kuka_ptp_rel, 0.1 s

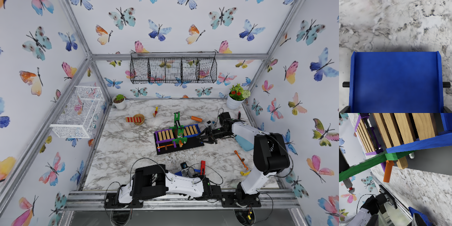R joints 7 101 63 -41 -58 28, 306 -119 114, -1 86 -51, -26 -49 -83, 34. L joints -89 118 81 -64 -28 -113, 87 -21 29, 47 20 -86, 36 -93 -2, 82. Camera -117 68 881, 63 0 -78, -1 -100 0

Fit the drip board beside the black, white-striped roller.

R: GRIP(34.5)
L: PTP_REL {A1 0.03, A2 -0.24, A3 0.33, A4 -0.39, A5 0.00, A6 0.04}
L: GRIP(41.3)
